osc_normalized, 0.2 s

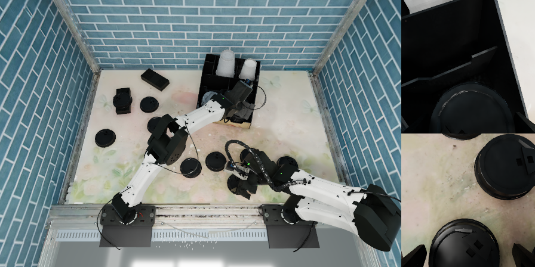R 133 -114 33, 19 49 -85, 94 -34 2, 94. L 454 -142 95, 57 -38 -73, -55 -83 0, 89. Camera -139 46 936, 47 -1 -88, 0 -100 1

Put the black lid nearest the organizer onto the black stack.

[-0.009, -0.013, -0.025, -0.016, 0.018, 0.003, -1.00, -0.010, 0.007, -0.030, 0.017, 0.003, 0.003, -0.84]
